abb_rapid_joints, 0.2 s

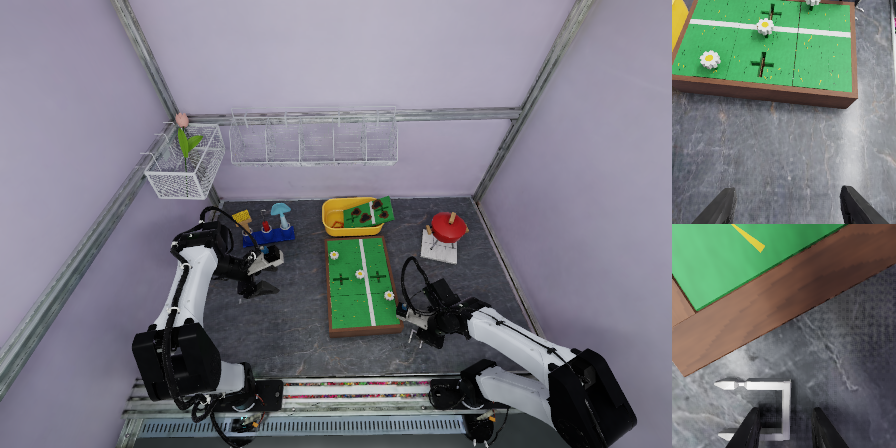R joints 24 65 27 -40 -9 -39, 163 -201 13, 12 24 -96, 90 -44 0, 29. L joints 10 81 71 -80 45 90, 249 226 199, 12 -69 -71, -99 -17 0, 64. Camera -118 54 877, 64 0 -77, -1 -100 -1
T_ROB_R: MoveAbsJ [24.0,65.1,27.2,-40.2,-9.5,-39.4], vmax, fine, tool0;
T_ROB_R: g_MoveTo 29.1;
T_ROB_L: MoveAbsJ [10.2,81.3,71.5,-80.0,44.7,90.5], vmax, fine, tool0;
T_ROB_L: g_MoveTo 64.3;

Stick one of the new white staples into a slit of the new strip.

T_ROB_R: MoveAbsJ [24.1,65.7,27.4,-40.3,-9.3,-39.7], vmax, fine, tool0;
T_ROB_R: g_MoveTo 23.9;
T_ROB_L: g_MoveTo 65.5;
